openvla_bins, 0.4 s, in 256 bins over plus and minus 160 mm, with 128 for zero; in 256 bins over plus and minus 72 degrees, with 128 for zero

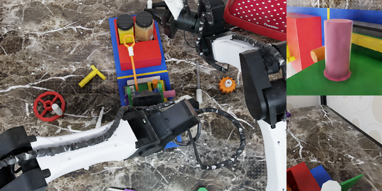R 19 -238 911, -88 -34 33, 44 -84 32, 13. L 9 8 824, -5 -44 90, 12 89 44, 25. Camera 853, -1 -36 -93

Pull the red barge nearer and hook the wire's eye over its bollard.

128 128 128 128 128 128 0 128 129 127 109 131 128 60
